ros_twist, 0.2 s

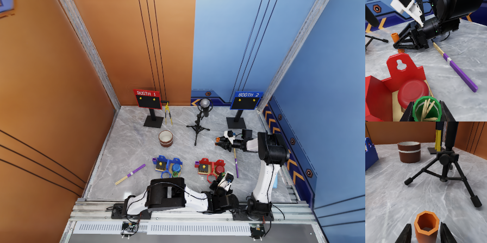R 400 -181 39, 26 95 -18, 97 -26 0, 34. L 163 -175 62, 89 -36 -28, -42 -90 -15, 29. Camera -122 41 892, 63 1 -78, 1 -100 -1

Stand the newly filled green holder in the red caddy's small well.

right_twist: {linear: {x: 0.000, y: 0.000, z: 0.000}, angular: {x: 0.00, y: 0.00, z: 0.00}}
right_gripper: {position: 0.034}
left_twist: {linear: {x: 0.006, y: 0.008, z: -0.010}, angular: {x: -0.11, y: 0.00, z: 0.02}}
left_gripper: {position: 0.023}
